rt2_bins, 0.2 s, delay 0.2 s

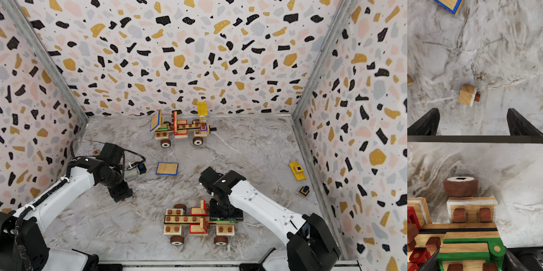R 165 -160 101, 0 -1 -100, -2 -100 1, 63. L 285 221 112, 24 -7 -97, -86 -48 -18, 77. Camera -118 -107 907, 63 2 -77, 0 -100 -3

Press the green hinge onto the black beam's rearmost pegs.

0 128 128 126 128 128 128 179 128 128 128 128 128 128 45
